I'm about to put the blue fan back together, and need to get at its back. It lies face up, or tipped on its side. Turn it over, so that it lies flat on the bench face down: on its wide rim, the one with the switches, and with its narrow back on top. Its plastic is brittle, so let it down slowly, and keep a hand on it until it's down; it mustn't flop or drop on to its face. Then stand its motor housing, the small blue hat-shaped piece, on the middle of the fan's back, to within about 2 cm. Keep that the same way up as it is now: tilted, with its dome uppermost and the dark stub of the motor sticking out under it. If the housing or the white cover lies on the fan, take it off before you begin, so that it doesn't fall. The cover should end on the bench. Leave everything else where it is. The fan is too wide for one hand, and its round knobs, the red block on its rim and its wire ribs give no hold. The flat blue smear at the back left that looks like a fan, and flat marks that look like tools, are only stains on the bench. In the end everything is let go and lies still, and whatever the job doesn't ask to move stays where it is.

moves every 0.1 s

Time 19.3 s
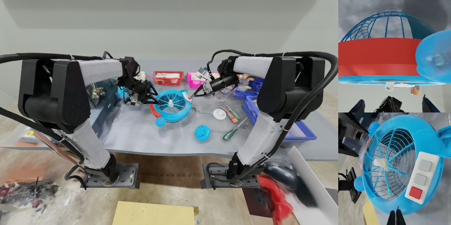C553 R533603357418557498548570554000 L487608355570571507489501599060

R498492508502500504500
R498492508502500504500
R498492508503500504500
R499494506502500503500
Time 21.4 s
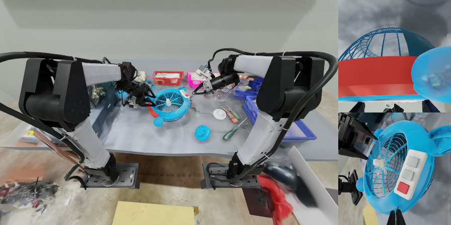C553 R533601359416554500545570555000 L482614355570571508490500599060

L468527493496500505500
L473530494497501505500
L477534495498501505500
L481538495497501506500
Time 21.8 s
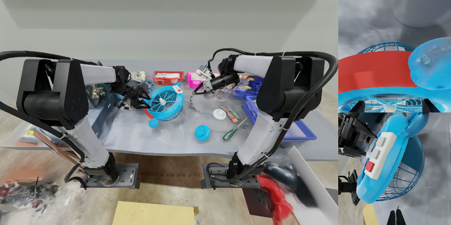C553 R533601359416554500545570555000 L475618354570571508489499599060

L484539494496501507500
L488530494496500506500
L491520497498500504500
L494513500
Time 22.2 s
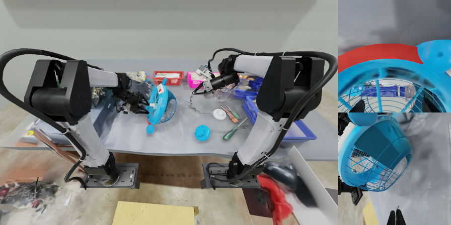C553 R533601359416554500545570555000 L472627352566575505490502599060

L495513501
L495513500
L495511499
L496511499499500502500
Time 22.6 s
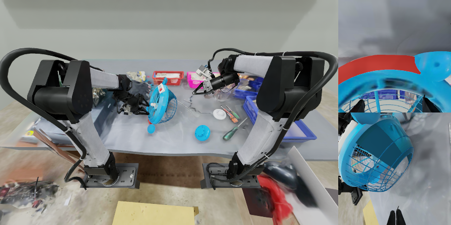C553 R533601359416555500545570555000 L472630352565576505490502599060

L496511500
L497511500
L497509499
L497507499
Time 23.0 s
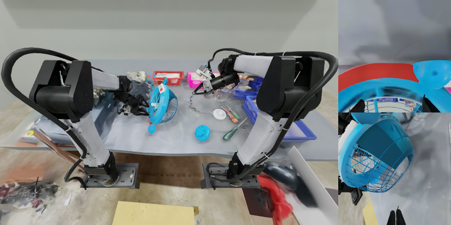C553 R533601359416555500545570555000 L472632353564576505490502599060

L497505499
L497504499
L498504499
L498504499
L498503499
L499502500
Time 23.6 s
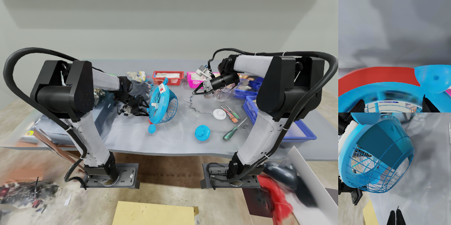C553 R533601359416555500545570555000 L472633352564577505490502599060

L499501500
hold
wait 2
R492509500500499501500 L500496500
R484519499 L501492499
